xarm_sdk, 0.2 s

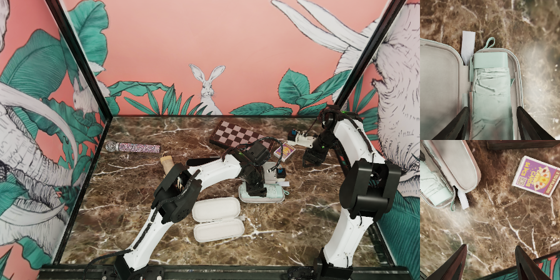R 390 -323 137, 8 14 -99, 86 -50 0, 60. L 309 -152 54, 1 -52 -85, -100 1 -2, 59. Camera -133 55 895, 63 0 -78, 1 -100 0
right.set_servo_cartesian([389.6, -322.8, 137.3, 179.7, -9.2, 59.8])
right.set_gripper_position(550)
left.set_servo_cartesian([308.7, -151.7, 53.7, -178.7, -31.2, -91.4])
left.set_gripper_position(542)

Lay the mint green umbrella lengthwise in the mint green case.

right.set_servo_cartesian([389.6, -323.1, 137.4, 179.7, -9.1, 59.8])
right.set_gripper_position(545)
left.set_servo_cartesian([308.2, -149.7, 36.5, -179.6, -29.6, -90.9])
left.set_gripper_position(585)
